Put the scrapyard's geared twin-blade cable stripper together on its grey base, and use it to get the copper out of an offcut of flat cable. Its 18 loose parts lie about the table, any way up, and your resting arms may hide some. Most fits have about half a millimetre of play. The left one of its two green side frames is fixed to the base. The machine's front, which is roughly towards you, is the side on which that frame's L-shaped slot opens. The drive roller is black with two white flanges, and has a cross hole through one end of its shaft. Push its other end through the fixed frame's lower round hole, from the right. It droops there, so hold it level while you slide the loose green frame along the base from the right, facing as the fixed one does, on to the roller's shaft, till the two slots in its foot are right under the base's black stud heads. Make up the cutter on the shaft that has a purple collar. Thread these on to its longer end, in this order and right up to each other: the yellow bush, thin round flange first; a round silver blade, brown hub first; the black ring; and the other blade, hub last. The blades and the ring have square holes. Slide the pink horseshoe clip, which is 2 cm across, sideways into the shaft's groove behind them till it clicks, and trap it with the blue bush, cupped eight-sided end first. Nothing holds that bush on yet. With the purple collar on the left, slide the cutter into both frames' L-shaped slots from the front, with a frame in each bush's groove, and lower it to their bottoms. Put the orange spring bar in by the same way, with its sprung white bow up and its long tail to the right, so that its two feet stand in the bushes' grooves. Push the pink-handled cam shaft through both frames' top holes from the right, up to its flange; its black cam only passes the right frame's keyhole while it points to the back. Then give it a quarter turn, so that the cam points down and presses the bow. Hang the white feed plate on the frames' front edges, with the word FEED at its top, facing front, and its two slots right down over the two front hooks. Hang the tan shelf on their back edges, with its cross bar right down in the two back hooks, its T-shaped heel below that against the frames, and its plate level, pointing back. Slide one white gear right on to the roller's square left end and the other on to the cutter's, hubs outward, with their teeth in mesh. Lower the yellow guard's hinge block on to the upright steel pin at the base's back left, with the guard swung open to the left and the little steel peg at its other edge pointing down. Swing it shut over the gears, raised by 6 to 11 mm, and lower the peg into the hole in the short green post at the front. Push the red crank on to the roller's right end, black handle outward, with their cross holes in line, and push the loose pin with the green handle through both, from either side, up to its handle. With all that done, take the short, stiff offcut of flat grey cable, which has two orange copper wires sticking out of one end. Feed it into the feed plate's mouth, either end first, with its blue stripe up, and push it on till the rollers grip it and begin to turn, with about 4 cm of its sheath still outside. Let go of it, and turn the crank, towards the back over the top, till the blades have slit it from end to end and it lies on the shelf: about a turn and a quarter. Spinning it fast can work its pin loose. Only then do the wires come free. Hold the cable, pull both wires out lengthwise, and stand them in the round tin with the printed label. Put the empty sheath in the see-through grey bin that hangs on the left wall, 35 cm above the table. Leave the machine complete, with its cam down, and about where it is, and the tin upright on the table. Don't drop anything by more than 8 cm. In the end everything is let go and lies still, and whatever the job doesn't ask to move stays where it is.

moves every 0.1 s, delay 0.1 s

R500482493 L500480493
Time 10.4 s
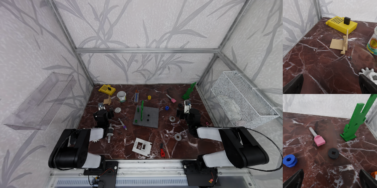C551 R590681355505541591599490499094 L429682351466542584593506536094

R500463487 L500461486
R499445485499499500500 L504441486499502500500
R498439487496499500500 L509435490496504500500
R492445493486497500500 L521442499486510499500
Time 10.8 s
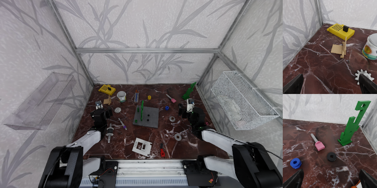C551 R591663352504535593600491499094 L430664349466538586594504535094

R486453495477495500500 L531452503477516498500
R484458486471493501500 L536457494472519498500
R485463474468492501500 L538460483470521498500
R488471458466492501500 L536466466469521499500
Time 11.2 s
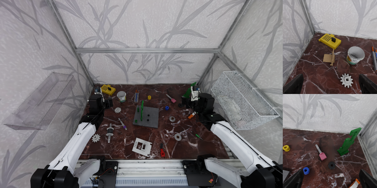C551 R587637354500546589600492504094 L440640352482549585598504518094

R489477448466493501500 L534469455469520499500
R491481437467493502500 L530473442470519499500
R494481431469494502500 L527473435472519498500
R496483425471495502500 L523476427473518498500
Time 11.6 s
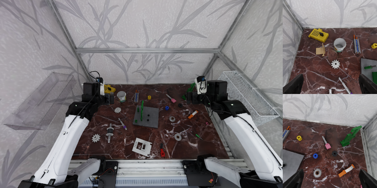C551 R585620340494567574599496512094 L451622339500568574600503497094

R497484422473495502500 L520477424474517498500
R498497440478496502500 L514491441479512499500
R499507460483497501500 L507504461484507500500
R498515478487498500500 L502514477488504501500
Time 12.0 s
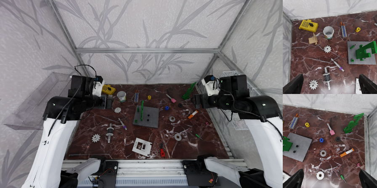C551 R585615326490576564599499516094 L455615326509577563599500486094

R498511487492499500500 L500509487493503501500
R498505492496500501500 L500503493497502501500
R498502494 L500502495
R498501495 L501501496
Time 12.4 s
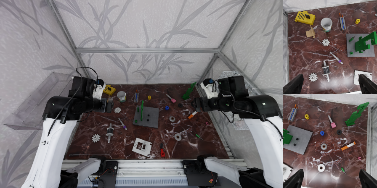C551 R585617324491580559599500516094 L455617323510580559599500484094

R498501495 L500500496
R498501495 L500501496
R498501495 L500501496
R498501495 L500500497
R498501495 L500500497
R498501495 L499500497
R498501495 L499500497
R498500496 L499500497
R498500497 L500500497
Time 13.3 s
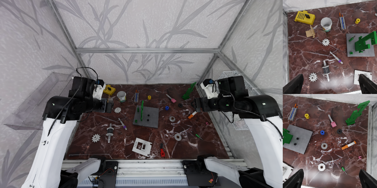C551 R585617324490581558599501516094 L455617323510580559599500484094

R499499498 L500500497
R499499498 L500500497
R499498499 L500500497
R499498499 L500500498
R500498499 L500500498
R500498499 L500500498
R500498499 L500500498
R500498499 L500500498
R500498499 L499500498
R500498499 L499499498
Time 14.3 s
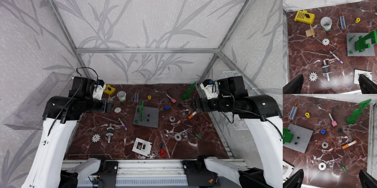C551 R584618323490581558599501516094 L455618323510581558599500484094

R500498499
R500498499
hold
hold
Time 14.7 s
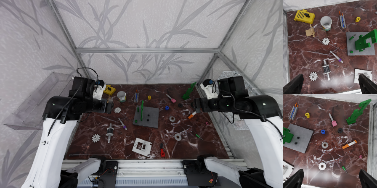C551 R584617323490581558599501516094 L455618323510581558599500483094

hold
hold
hold
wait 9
L499524507492498500466
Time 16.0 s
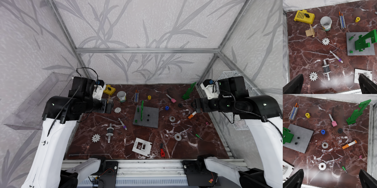C551 R584617323490581558599501516094 L455618322510581558599500483086

L498548515483495501466
L496571518475493502482
L494582519472491502500
L491585513472489503500
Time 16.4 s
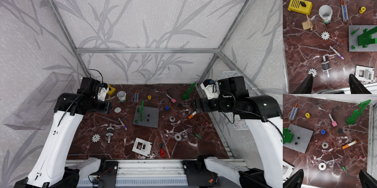C551 R584617323490581558599501516094 L455638326506593536599499487061

L490580505474488503500
L488576496475488503500
L487578491474488504500
L485578481473488505500
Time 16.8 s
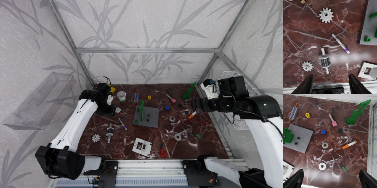C551 R584617323490581558599501516094 L453659326502599513600499494061

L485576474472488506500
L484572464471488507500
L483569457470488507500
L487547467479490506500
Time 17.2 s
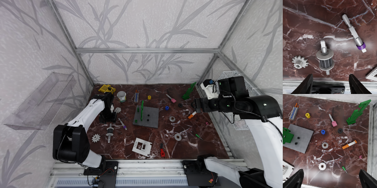C551 R584617323490581558599501516094 L449681317498599484600503503061

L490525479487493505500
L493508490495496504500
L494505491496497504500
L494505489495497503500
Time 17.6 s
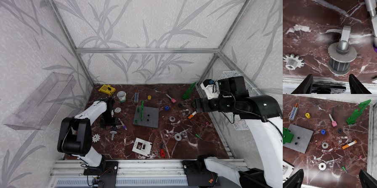C551 R584617323490581558599501516094 L448687315497597478600504506061

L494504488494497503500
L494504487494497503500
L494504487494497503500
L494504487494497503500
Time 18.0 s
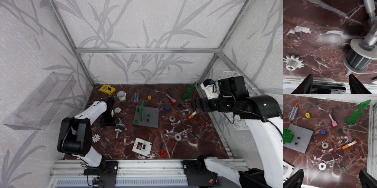C551 R584617323490581558599501516094 L448687315497598478600504506061

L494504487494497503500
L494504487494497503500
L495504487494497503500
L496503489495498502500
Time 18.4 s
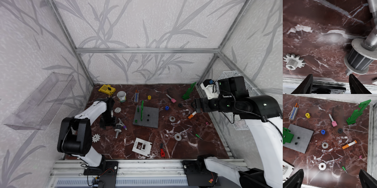C551 R584617323490581558599501516094 L448687314496597477600506508061

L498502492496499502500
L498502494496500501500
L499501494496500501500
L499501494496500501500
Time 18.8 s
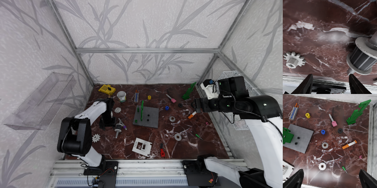C551 R584617323490581558599501516094 L447687314496597476599507509061

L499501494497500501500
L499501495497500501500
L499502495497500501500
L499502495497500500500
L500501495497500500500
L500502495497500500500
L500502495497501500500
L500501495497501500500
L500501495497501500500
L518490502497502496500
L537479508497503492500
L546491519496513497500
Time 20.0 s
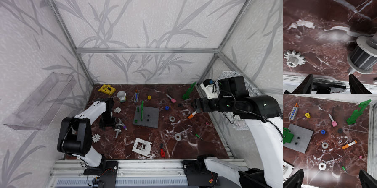C551 R584617323490581558599501516094 L449685315496597475600506508061

L549509524496522504500
L531517513494518506500
L513512504496510505500
L500500503500503502500
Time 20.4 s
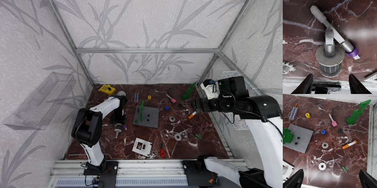C551 R584617323490581558599501516094 L463689319489595471599508488061

L497496505
L499496504
L500496504
L500496504
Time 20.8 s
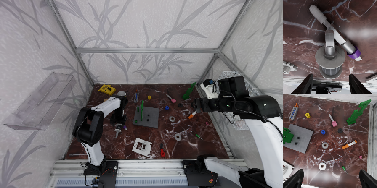C551 R584617323490581558599501516094 L462689319488595472599509488061

L500496504
L500496504
L501496504
L501496504
L500497503
L500497501
L500497501
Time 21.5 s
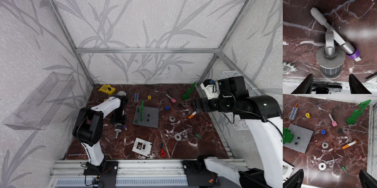C551 R584617323490581558599501516094 L462688320488595473599509488061

L500497501
L500497501
L500497501
L500497501
L500498501
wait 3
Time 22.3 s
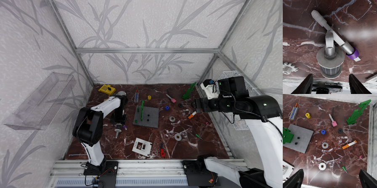C551 R584617323490581558599501516094 L462688321488596473599509487061

hold
L499507497500499500490
L498514495501498500490
L498518494501498500495
L498519495502498500500
L499516499503498499500
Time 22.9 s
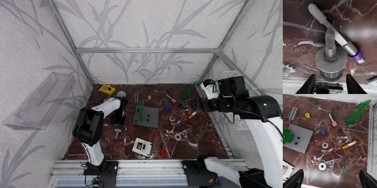C551 R584617323490581558599501516094 L462691318487595472599509487052

L500514500504497499500
L500513500503497499500
L500510500503498499500
L500509500503498499500
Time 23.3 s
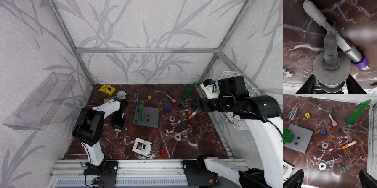C551 R584617323490581558599501516094 L461695318488596473599509488052

L500511499502498500500
L500511498
L500508499
L500507498
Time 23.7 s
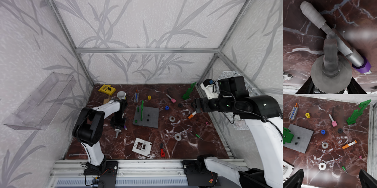C551 R584617323490581558599501516094 L461696318488596474599509488052

L500506498
L500505498
L500505498
L500505498
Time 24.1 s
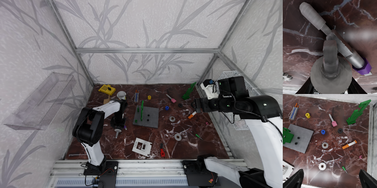C551 R584617323490581558599501516094 L461697318489596474599509488052

L500505498
L500505498
L500505498
L500504498
L500502499
hold
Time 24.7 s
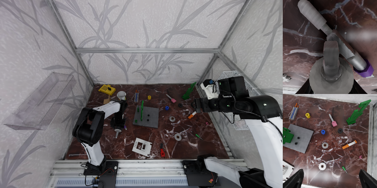C551 R584617323490581558599501516094 L461698318489596474599509490052

hold
L500500500500500500475
L500500499500500500475
L500500499500500500487
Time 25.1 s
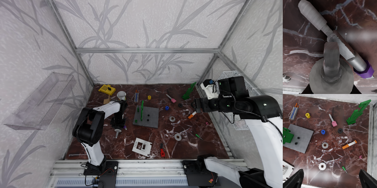C551 R584617323490581558599501516094 L461698318489596475599509490040

L500500499500500500488
L500500499500500500488
L500500499500500500488
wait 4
L500491499
L500482499
L500474499
L501466500
L501472502
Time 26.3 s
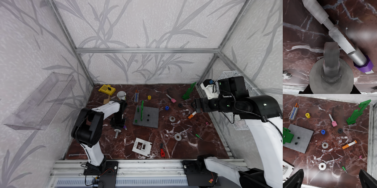C551 R584617323490581558599501516094 L461694317489596475599509490040

L501481501
L500489498
L500492499
L501492501
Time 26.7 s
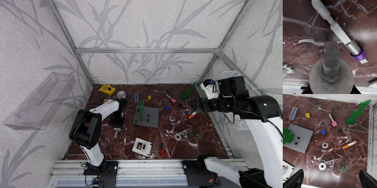C551 R584617323490581558599501516094 L461691317489596475599509490040

L501492502
L501492502
L501492502
L501492502
L501492502
L501492502
L501493503
